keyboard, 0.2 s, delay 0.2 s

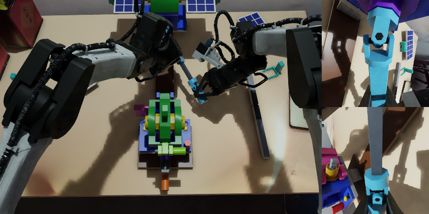R 102 786 398, -72 67 -20, 52 70 49, 24. L 37 755 504, 51 71 49, 72 -66 21, 18. Camera 856, -1 91 41, 100 1 0

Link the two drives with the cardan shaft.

R> x24 L> x18
